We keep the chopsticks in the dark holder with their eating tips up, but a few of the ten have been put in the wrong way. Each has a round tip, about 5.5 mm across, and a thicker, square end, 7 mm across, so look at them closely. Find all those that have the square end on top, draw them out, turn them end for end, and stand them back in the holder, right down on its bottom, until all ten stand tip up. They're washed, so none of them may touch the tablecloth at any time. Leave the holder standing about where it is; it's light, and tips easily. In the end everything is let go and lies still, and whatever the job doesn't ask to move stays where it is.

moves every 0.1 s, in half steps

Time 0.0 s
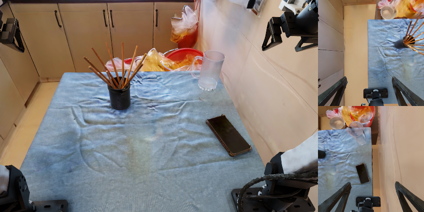C543 R583560378495589546600502507093 L408559360498590544600499507093

R493500505502506503484 L507498503503500493492
R486500507503514505484 L512498504504500488492
R466502511507522510464 L518494509507498476480
R445502511512528514472 L525492512511498466484
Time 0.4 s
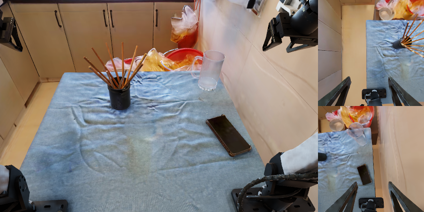C543 R580561379495589546600505502059 L409559361502589546600494507075

R429500510514530517464 L525490515513496459479
R424496509517534518478 L528490517516496455487
R437492511517534518488 L527490518515496458493
R437496514515534519500 L526486521516496460500
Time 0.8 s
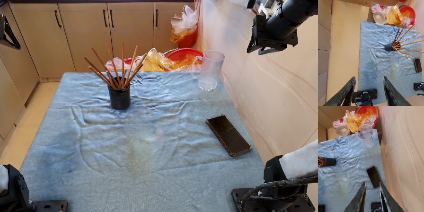C543 R566563379492586550599512493030 L411559361516586549596475511058

R434498514515532519500 L525480522517496462500
R431498513514530517500 L522480521518496463500
R429498510516528516500 L519480521518494463500
R430496511517530518500 L518480519518494463500
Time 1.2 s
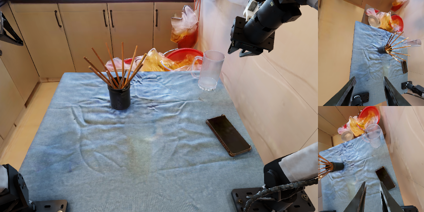C543 R552565380491584554597520486030 L413559363528580553590459515058

R429500512515530519500 L518476519520494462500
R427500514515530519500 L520472518521496464500
R425504518512530518500 L520470518521496464500
R423510519512530518500 L521470517521496464500
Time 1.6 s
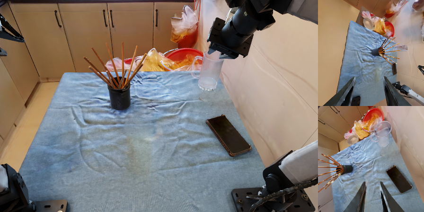C543 R538567380488580559593529479030 L414559365538572558581444517058

R423512519511530517500 L518470516523494463500
R422510517511528517500 L518470516523494463500
R422508517512528518500 L516466516524494464500
R421504515514528517500 L517464518524496464500
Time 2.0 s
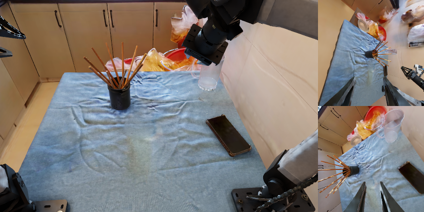C543 R524572380488578561589535472030 L415558366546562564569430518058

R419498516515528519500 L516464516524496464500
R419494516515526519500 L516466516522496465500
R419490519515526519500 L514464517522496465500
R418490518515526519500 L513462515522496465500
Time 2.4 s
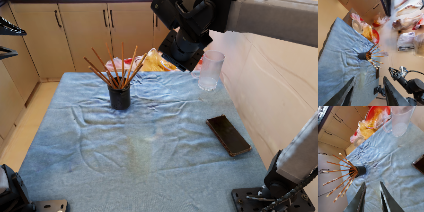C543 R510575380489576564584542466030 L417557368552550569556419517058

R421492515514524517500 L513462515522496465500
R424494513513522515500 L512462514524496464500
R436494512513518513500 L512460514524496464500
R447492512511516509500 L509458513523496470500
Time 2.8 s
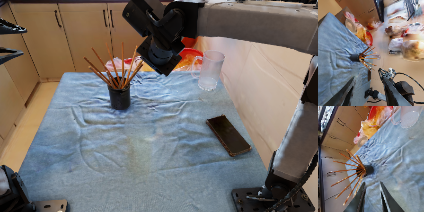C543 R497577381488573567579548462030 L418557369556538574540410516058

R458490509511512505500 L509456513523496470500
R465490509509508503500 L510456510523496470500
R480490506508506502500 L510462508520500476500
R492490506507504500500 L509458506521500478500
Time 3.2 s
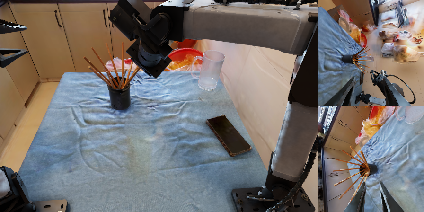C543 R492578381488572569577550461030 L419556371556526578526404514058

R497486507507504500500 L510458508523500477500
R498486508506504498500 L514462503522500475500
R500486507506504498500 L514458503524500474500
R500488507506504498500 L514456503524500479500
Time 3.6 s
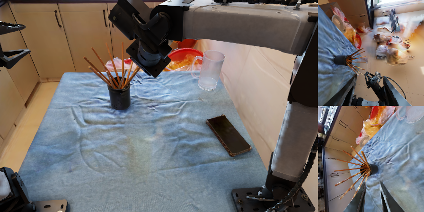C543 R491578381488571569577551461030 L419556372555515582511401511058

R502490506506504498500 L516458501524500479500
R502490506506504498500 L517462500520500484500
R502490506506504498500 L514466500518500488500
R502490506505504497500 L512472499514500493500
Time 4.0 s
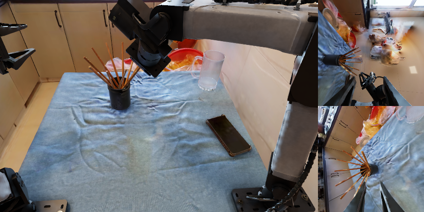C543 R491578381488571569576551461030 L421556372556506583499400507058

R502490506505504497500 L508482497512500497500
R501492504 L508484497512500499500
R501494502 L507482495511500502500
R501496502 L505478497511502505500
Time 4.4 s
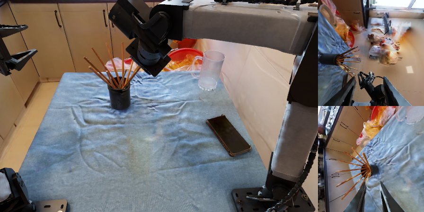C543 R491577382488570570576552461030 L421556372556503583495400507058

R501496502 L505478497512500507500
R501496502 L505480497512500507500
R501496502 L505480497512500507500
R501496502 L505482497509502506500
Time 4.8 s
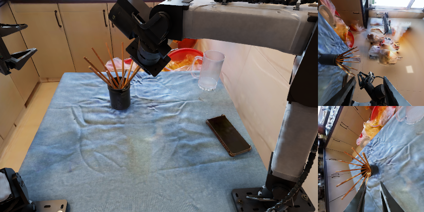C543 R491577382488570570576552461030 L421556372556503583496400506058

R501496502 L505482497509502506500
R501496502 L505484497509502506500
R503496501 L505484497509500506500
R503498501 L503484498509500506500
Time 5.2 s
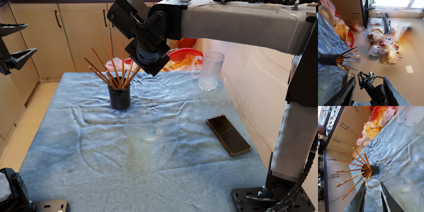C543 R491576382489570571576552461030 L421555372556503583496400506058

L503484498509500506500
L505484497509502506500
L505484497509502506500
L505484497509502506500
L503484498509500506500
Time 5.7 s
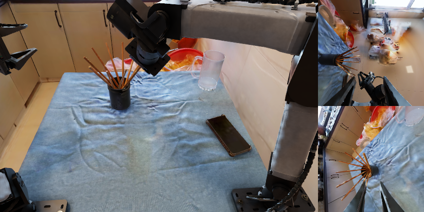C543 R491576382490570571576551461030 L421555372556503583496400506058

L503484498509500506500
L503484498509500506500
L505484497509502506500
L505484497509502506500
L505484497508502504500
L503486498508500504500
L503486498508500504500
L503486498508500504500
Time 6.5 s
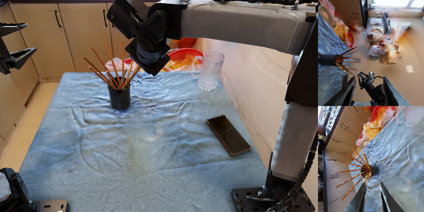C543 R491576382490570571576551461030 L421555372556502583496400505058

L505486497508500504500
L505488497506502505500
L505488497506502505500
L503488498505500504500
L503488498505500504500
R496500508505494504500 L503488498505500504500
R489500515509488506500 L503488498505502504500
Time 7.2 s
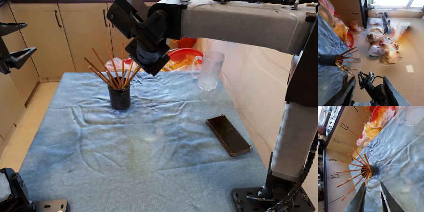C543 R491577382489569571576552462030 L421555372556502583496400505058

R483514524511482505500 L503488498505502504500
R482524527511480505500 L503488498505500504500
R481536530508484504500 L503488498505500504500
R480550531502490503500 L503488498505500504500
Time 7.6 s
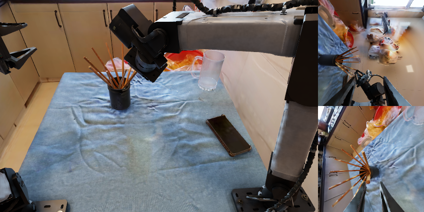C543 R489583385486567573580551468030 L421555372556502583496400505058

R479544526499492503500 L503488498505502504500
R481546522497494499500 L503488498505502504500
R490542514496494498500 L503488498505500504500
R496532508496496498500 L503488498505500504500
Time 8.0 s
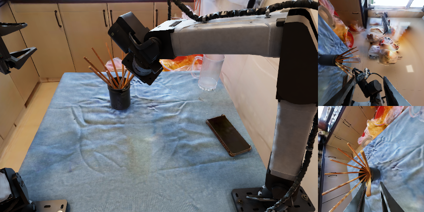C543 R487588388486567573580551469030 L421555372556502583496400505058

R501522504496496501470 L503488498505500504500
R499518503496496501470 L503488498505500504500
R501518502496496501488 L503488498505502504500
R506522498495496496495 L503488498505502504500
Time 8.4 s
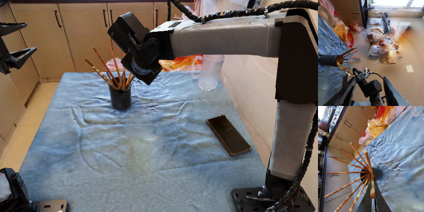C543 R486588389484566574579553469006 L421555372556502583496400505058

R506522498495496496495 L503488498505502504500
R507522500495496496495 L503488498505500504500
R514494495496496498495 L503488498505500504500
R519464492498496501495 L502488499505500504500
R519462492 L503490498505500504500
R525452488497494499495 L503490498505500504500
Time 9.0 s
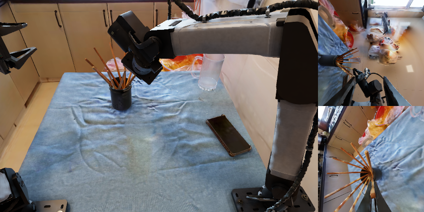C543 R486587388485566573579552469006 L422555372556502583497400505058

R530444487497494499495 L503490498505500504500
R538430484497494499495 L503490498505500504500
R542420483496494501495 L503490498505502504500
R548412484497494502495 L503490498505500504500
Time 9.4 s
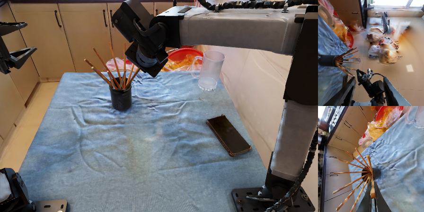C543 R490579387486567573580551469006 L422554372556502583497400504058

R551408487498494504495 L502492499
R550404488500492507495 L502492499
R544402490502492513495 L500494500
R529408490505486525495 L498494501
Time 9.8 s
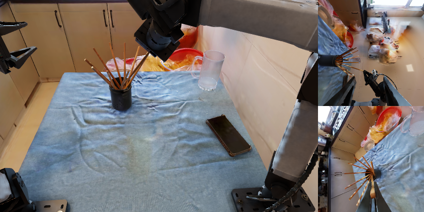C543 R496566387483566573578554470006 L422554372556501583497400504058

R515416490510484536495 L498494501
R507426488514480546495 L500494500
R499434488516476552495 L500494500
R490440492517474556495 L498494501
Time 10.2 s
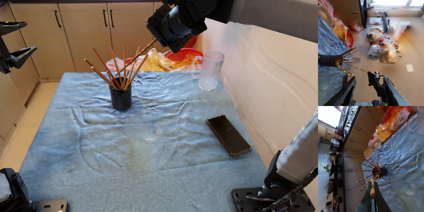C543 R500558385468558575568569476006 L422554371556501583497400504058

R482436495519472560495 L498496501
R472438495520470561495 L498496501
R467440494521468563495 L498494501
R464442493521468566495 L498496501
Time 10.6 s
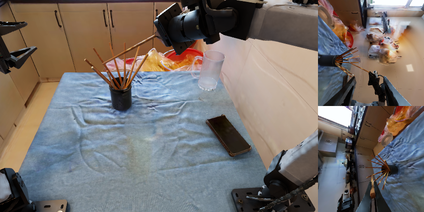C543 R499556385449545574552584485006 L422554371556501583497400504058

R464442493520468569495 L498494501
R464442490520466569495 L498496501
R465438488520466569495 L498496501
R465438485521466566495 L509494503505506504500
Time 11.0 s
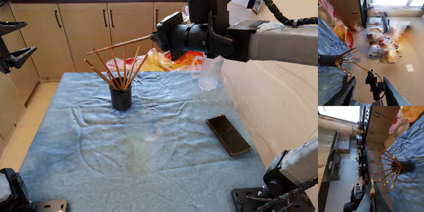C543 R495557386433528569530595491006 L422554371556501583497400504058

R466440482520466564495 L519492506505512504500
R473448482517470556495 L537492518505522504500
R477462484514472549495 L549492529505528504500
R483480490509480535495 L558490535505526504500
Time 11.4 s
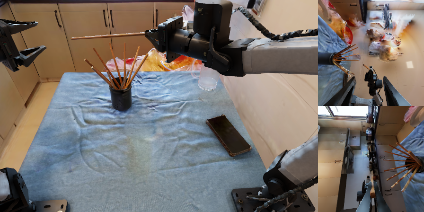C543 R492555386423511563511599496006 L427555374563502578497400504058

R490492492507484522495 L561488536507520503500
R496488491507488514495 L558488535507510503500
R500482490508490512495 L548488538507500503500
R499482488508492509495 L527488532506494501500
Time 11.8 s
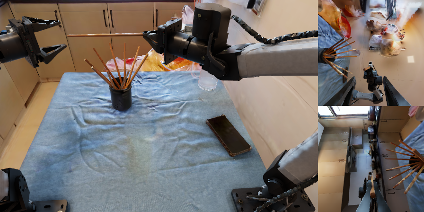C543 R490556386421506561504600496006 L440555379572502569498400504058

R502486489507492507495 L520486530506492501500
R502490489507492507495 L517488525504494502500
R502490489506492505495 L520488523
R502490489506492505495 L516490520
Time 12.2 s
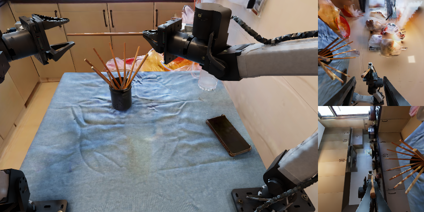C543 R490556386421505561504600496006 L444554381571502570499400503058

R500490490506492505495 L511494519
R500490490506492505495 L511496517503498501500
R500490490506492505495 L512494514503500501500
R502490489506492505495 L512492511503502501500
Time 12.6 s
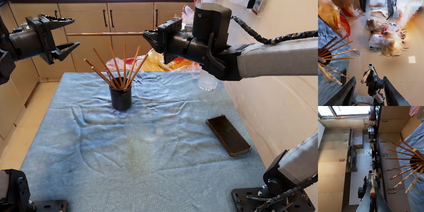C543 R490556386421505561503600496006 L447555382572502570499400504058

R502490489506492505495 L511490509
R502492492506494505495 L506488508
R502492492505494504495 L501490509
R503492493505494504495 L498490508
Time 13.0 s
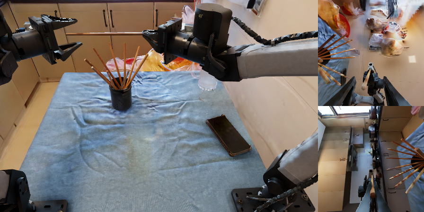C543 R490555386420504560503600497006 L448555382572502569499400504058

R503492493505496504495 L498490508
R503494493505496504495 L498490508
R503492493505496504495 L498490508
R503494493505496504495 L498490508
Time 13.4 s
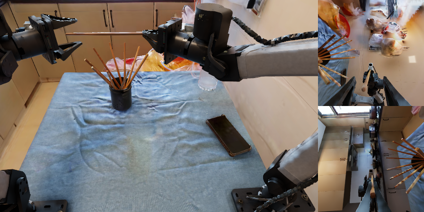C543 R490555386420504560502600497006 L448555382572502569499400504058

R503494493504496502495 L499490506
R503494493504496502495 L499494503
R503494493504496502495
R503494493504496502495
R503494493504496502495
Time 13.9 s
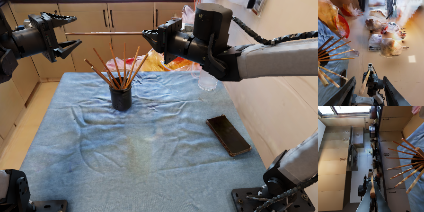C543 R490555386420504559502600497006 L448554383572502570499400503058

R503494493504496502495
R504494495
R502490496
R502488496
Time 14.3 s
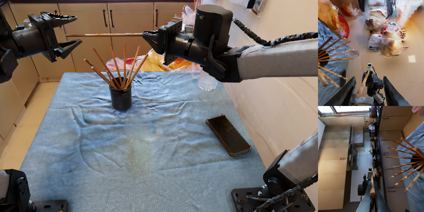C543 R490556385419504558502600497006 L448554383572501570499400503058

R502490496
R502490496
R502490496
R503490498
R502490496
R503490498
R503492498
R503490498
R503492498
R503492498 L500500500500502500460
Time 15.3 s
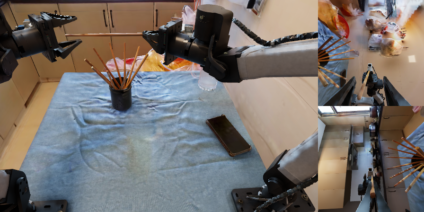C543 R490556385419503558502600497006 L448554383572501570499400503048

R502492496 L500500500500502500460
R503492498 L500500500500502500461
R502496496 L499498498500502500481
R502502496 L499496498502500499495
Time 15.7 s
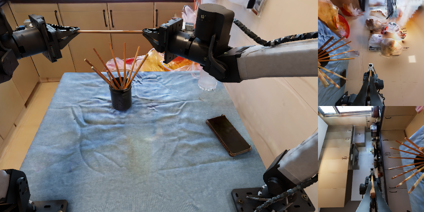C543 R490554385419501558500600499006 L448554383572502569499400503005

R502504496 L499496498
R502504496
R502504496 L499496498
R502504496 L499496498
R502504496 L501496497
R502504496
R501504497
R501506497
R501506497
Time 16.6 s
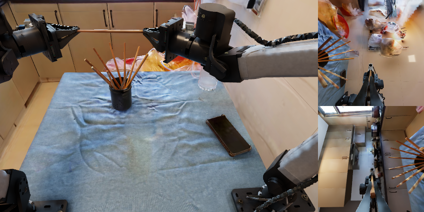C543 R490553385419500558500600500006 L448554383572501569499400502005

R499508498
R499508498
R500508500
R499508498
R499508498
R500508500
R500508500
R499508498
R500508500
R500510500
R500510500
R500510500 L500504500
R498510501 L498504501
R498510501
R498510501
R498510501
R498510501
R498510501
R498508501
R500508500499500498525
R501508502499500498525
R500506500499500498519
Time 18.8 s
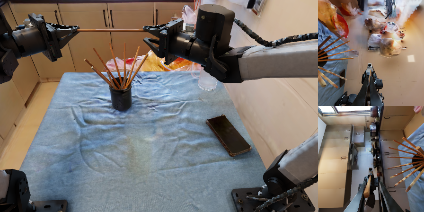C543 R491555385419503558502600498030 L448553383572500569498400502005

R498496501 L500504500
R498492501 L500504500
R499492503 L500504500
R511494495501498502527 L500504500
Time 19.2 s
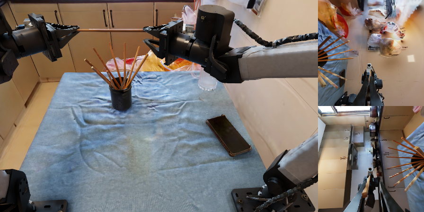C543 R491556385419503558502600498036 L448553383572500569498400502005

R521496485500496500527 L500504500
R549496476501494502515 L501510502497502507496
R569484470502492503500 L501516502496504512496
R566478472505492504500 L502518503497504514496
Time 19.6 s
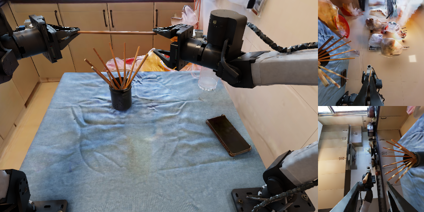C543 R497558382418506557504600495056 L448554383572502569500400503005

R565476475505494504500 L503514505499506520496
R566482476505494504500 L503510508500508524496
R564490480502496503500 L504510509500508524496
R555484489505498504500 L505510511500512532496
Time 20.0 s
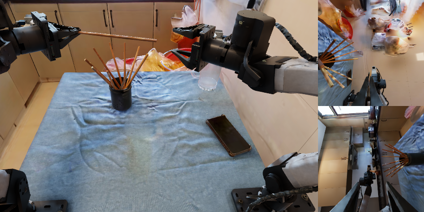C543 R511556380419505558503600496056 L448555384573509568511401502005

R546478493508500504500 L505512514498514540496
R527482496507500503500 L504506517500516546496
R512486497505500504500 L506506515502518549496
R499486496505498504500 L505512514499518552496
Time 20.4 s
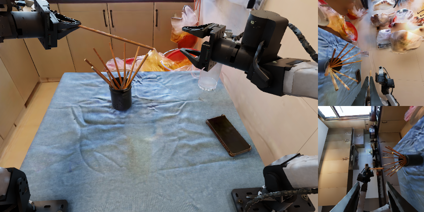C543 R516556379419504559502600496056 L448552388573522564532405496005

R498488497 L506516515497516553496
R498486497505498504500 L506516515497516553496
R499482498507498503500 L505516514497516553496
R499482498507498503500 L503516515496516554496
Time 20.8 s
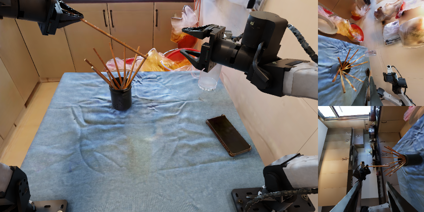C543 R516556379419504559502600496056 L449549393571537560553416490005

R499482498505498504500 L501516516496516554496
R499482498507498503500 L503518515494516555496
R499482498507498503500 L503522515494516555496
R499482498507498503500 L505526514494516555496
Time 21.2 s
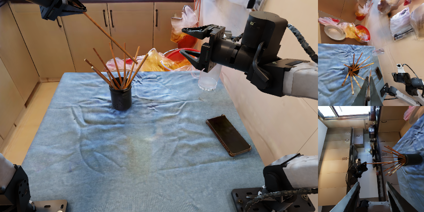C543 R516556379419504558502600496056 L450547399563552557572432482005

R499482498507500503500 L502530513494514555496
R500482500507500503500 L502534513494514555496
R500482500505500504500 L503536515494514555496
R500482500505500504500 L506540515496514554496
